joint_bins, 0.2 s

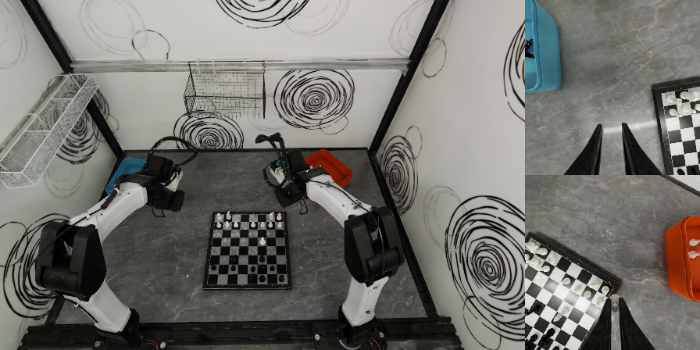R joints 20 103 79 -40 -4 -9, 405 -144 126, 40 23 -89, 50 -87 0, 9. L joints -11 97 72 -41 -1 0, 393 228 118, 40 -5 -92, -19 -98 -3, 26. Camera -135 -55 896, 64 -2 -77, -2 -100 0

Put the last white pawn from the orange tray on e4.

137 125 122 130 124 120 15 140 141 144 123 132 135 74
